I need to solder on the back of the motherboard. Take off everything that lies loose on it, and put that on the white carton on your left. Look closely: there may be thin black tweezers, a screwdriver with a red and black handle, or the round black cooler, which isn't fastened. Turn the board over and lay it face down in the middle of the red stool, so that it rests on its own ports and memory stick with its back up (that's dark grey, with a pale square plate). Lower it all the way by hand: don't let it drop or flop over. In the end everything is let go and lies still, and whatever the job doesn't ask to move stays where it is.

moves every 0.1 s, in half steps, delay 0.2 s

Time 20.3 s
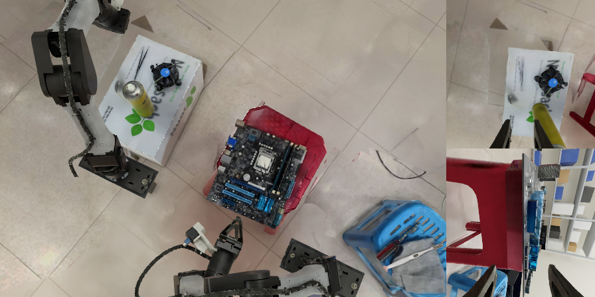C579 R511774251537529588513404526057 L424769394504597524594504467026

R517514534501496494493
R514514534
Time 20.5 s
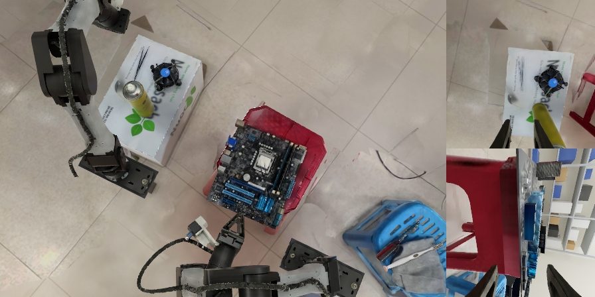C579 R512774254537528589512404525050 L424769394504597524594504467026

R508510524499496498465
R504506514499496498467
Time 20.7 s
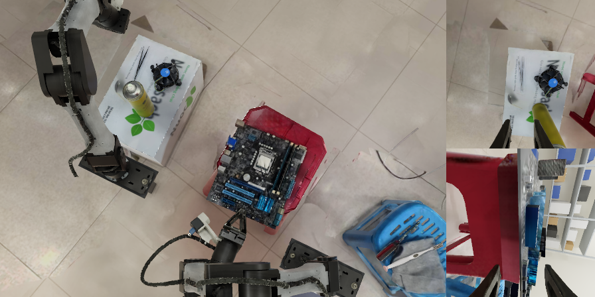C579 R513775257537527589511404525047 L424769394504597524594504467026

R502502506499496498483
R500498504
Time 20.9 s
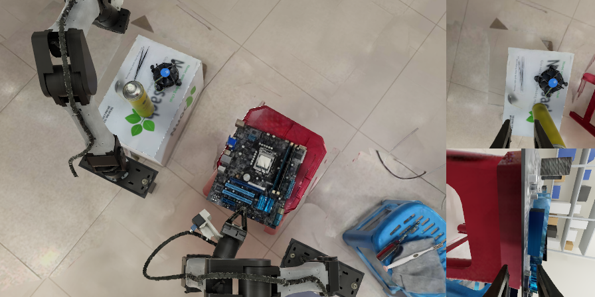C579 R514777258537527589511404525016 L424769394504597524594504467026

R500498504
R500498504
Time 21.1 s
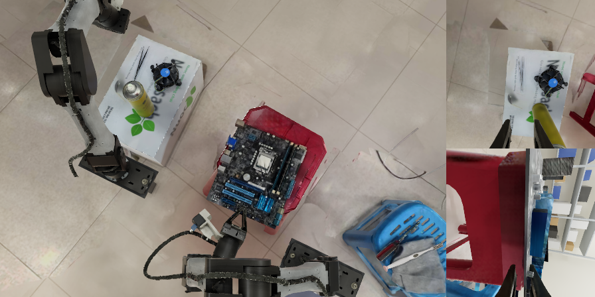C579 R514777258537527589511404525016 L424769394504597524594504467026

R502484506499498498493
R503470508499498498493
R503454508499498498491
R504440510
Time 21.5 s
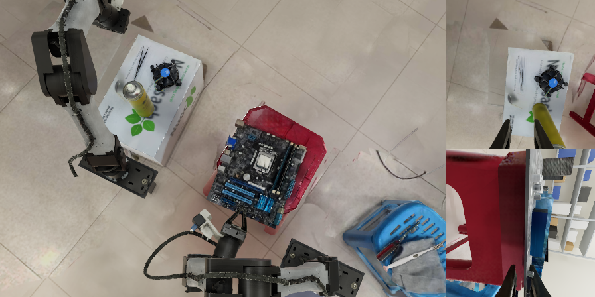C579 R514776258537527589511404525016 L424769394504597524594504467026

R504432510
R505428511501498497486
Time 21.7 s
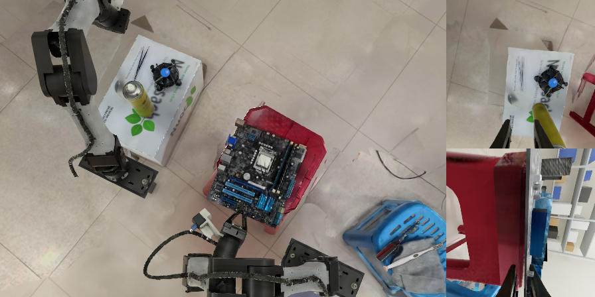C579 R514773259536528589512404526014 L424769394504597524594504467026

R506432510
R505436508
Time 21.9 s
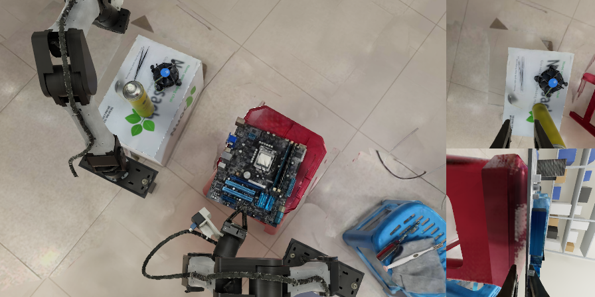C579 R514769259536529589512404526013 L424769394504597524594504467026

R506454506
R505470504
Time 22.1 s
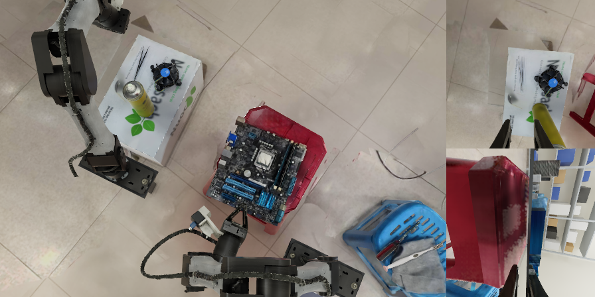C579 R514764260536528589512404526011 L424769394504597524594504467026

R506482501
R504484500
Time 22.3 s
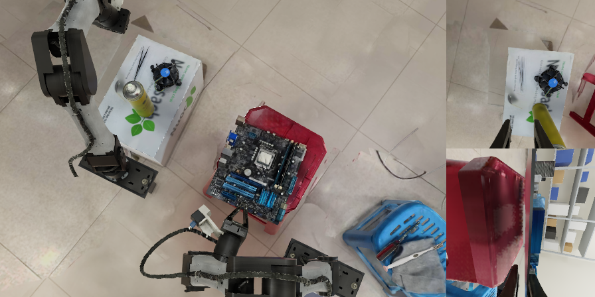C579 R514763260536528589512404526011 L424769394504597524594504467026

R503484501
R504482500
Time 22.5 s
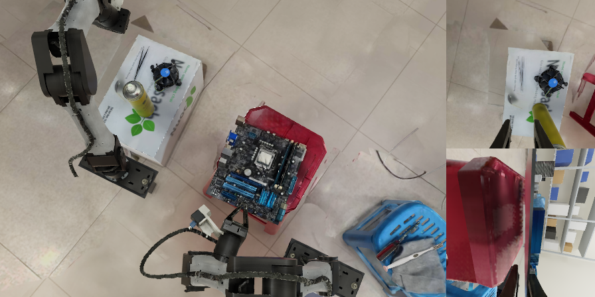C579 R514763260536528589512404526011 L424769394504597524594504467026

R504484500
R503484501
R503482501
R503482501
R503484501
R504484500
R504484500
R503484501
R503484501
R503484501
R503484501
R503484501
R503484501
R503486501
R503490501
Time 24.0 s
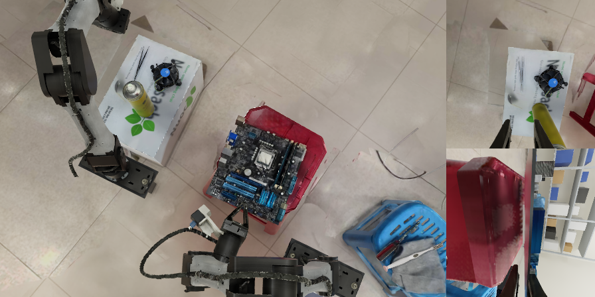C579 R514762260536528589512404526010 L424769394504597524594504467026

R503496501
hold
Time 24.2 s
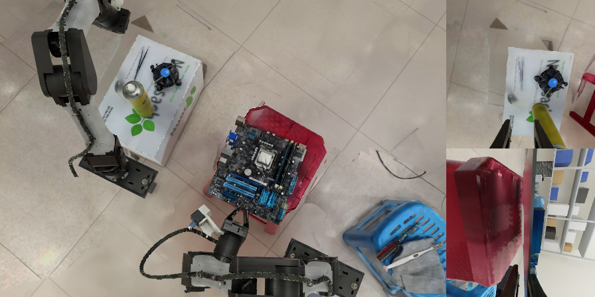C579 R514761260536528589512404526010 L424769394504597524594504467026

hold
hold
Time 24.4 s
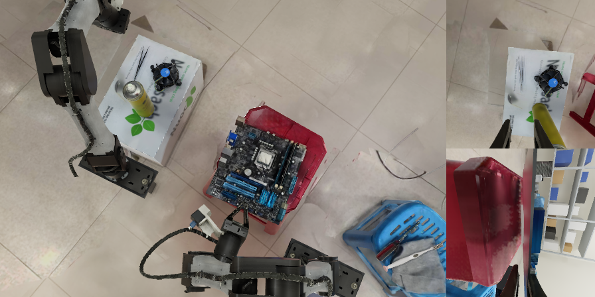C579 R514761260536528589512404526010 L424769394504597524594504467026

R503480505493500500491
R505462508485500502491
R509438518479498504491
R511422529479494504491
